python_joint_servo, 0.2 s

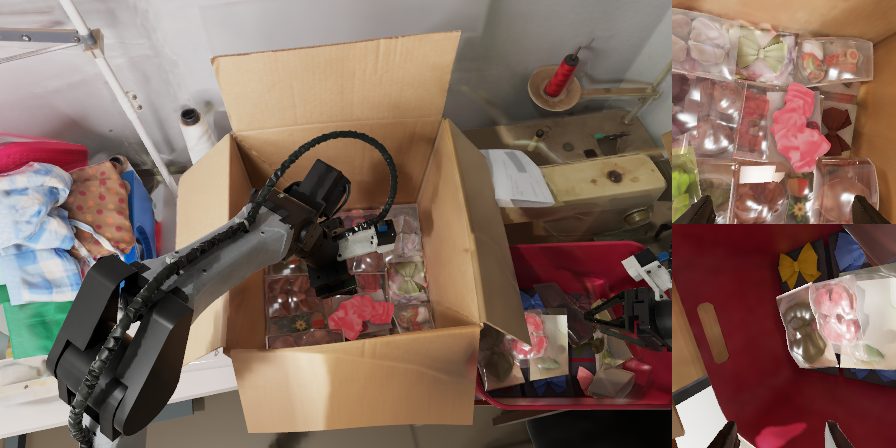R joints -38 110 62 -62 -36 -30, 258 -389 227, 16 62 -76, -20 -74 -64, 49. L joints -33 120 86 -40 20 43, 349 15 232, 3 -42 -91, -98 -18 5, 77. Camera 57 29 965, 46 1 -89, 0 -100 -1
right.servo_j([-0.670, 1.915, 1.091, -1.076, -0.627, -0.520])
right.gripper.move(0.049)
left.servo_j([-0.574, 2.103, 1.506, -0.697, 0.349, 0.752])
left.gripper.move(0.077)

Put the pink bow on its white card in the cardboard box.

finish()
